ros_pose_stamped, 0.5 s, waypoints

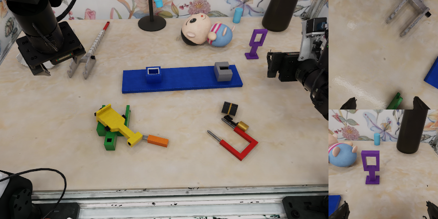R 378 -308 102, 96 -1 -26, 0 -100 3, 93. L 299 265 148, 34 16 -92, 56 -83 6, 64. Camera -111 36 481, 63 -1 -77, -2 -100 -1
right_pose: {position: {x: 0.3783, y: -0.3081, z: 0.1023}, orientation: {x: 0.795, y: 0.009, z: 0.606, w: 0.015}}
right_gripper: {position: 0.0934}
left_pose: {position: {x: 0.2994, y: 0.2651, z: 0.1477}, orientation: {x: -0.937, y: -0.291, z: -0.192, w: 0.028}}
left_gripper: {position: 0.0640}

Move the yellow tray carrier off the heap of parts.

left_pose: {position: {x: 0.2671, y: 0.2233, z: 0.1376}, orientation: {x: -0.932, y: -0.358, z: 0.041, w: -0.039}}
left_gripper: {position: 0.0636}
